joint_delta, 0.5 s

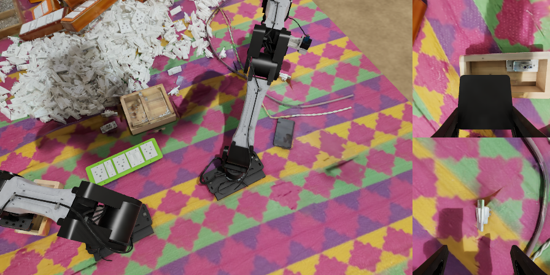R joints -42 136 124 -81 23 99, 288 -553 85, -30 -26 -92, -63 77 -1, 74. L joints 50 61 43 -53 -9 -5, 124 386 109, 9 34 -94, 83 -55 -12, 57. Camera -197 4 864, 38 -19 -91, -45 -90 1

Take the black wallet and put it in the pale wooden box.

R503508503489514504501 L503494498486495499485
